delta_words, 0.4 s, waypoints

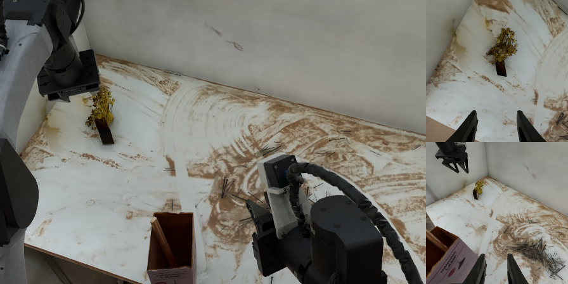R 65 547 290, -40 43 81, 90 1 44, 25. L -248 632 564, -2 96 27, 96 -5 26, 47. Camera 823, 0 81 58, 100 0 0

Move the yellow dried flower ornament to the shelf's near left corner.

R right 34 up 19 away 5 tipaway 4 cw 11 tipleft 1 open 1 L right 4 down 99 away 35 tipnear 6 ccw 10 tipleft 2 close 1
